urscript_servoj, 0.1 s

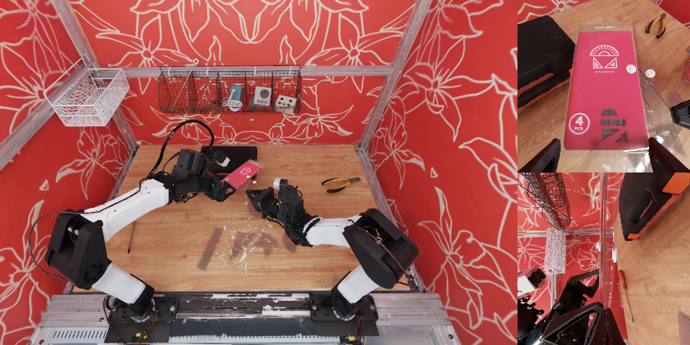R joints 39 86 32 44 -9 89, 312 -18 178, 66 74 -15, -10 -11 -99, 1. L joints -28 86 64 -23 16 4, 344 69 178, 49 -56 -67, -66 -74 14, 80. Camera -197 -51 848, 67 0 -74, -1 -100 0
servoj([0.6830, 1.4999, 0.5601, 0.7681, -0.1649, 1.5448]) # right
rq_move(252) # right
servoj([-0.4884, 1.4970, 1.1145, -0.3930, 0.2717, 0.0683]) # left
rq_move(37) # left

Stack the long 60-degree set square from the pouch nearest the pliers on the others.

servoj([0.6855, 1.5016, 0.5648, 0.7744, -0.1596, 1.5477]) # right
rq_move(255) # right
servoj([-0.4856, 1.4949, 1.1137, -0.3901, 0.2678, 0.0768]) # left
rq_move(149) # left
